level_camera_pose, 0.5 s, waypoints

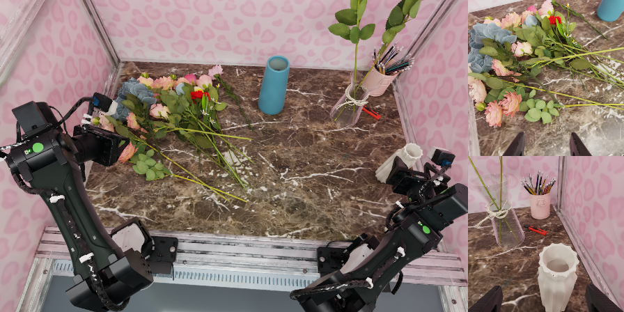R 469 671 319, 23 29 93, 97 2 -25, 75. L -284 592 351, 29 72 63, 92 -1 -40, 41. Camera 871, 0 89 46, 100 0 0
R617668330523529593597502475075 L429648338529572563592499460041

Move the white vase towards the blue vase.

R620678327525538589596501473080 L429648338529572563592499460040
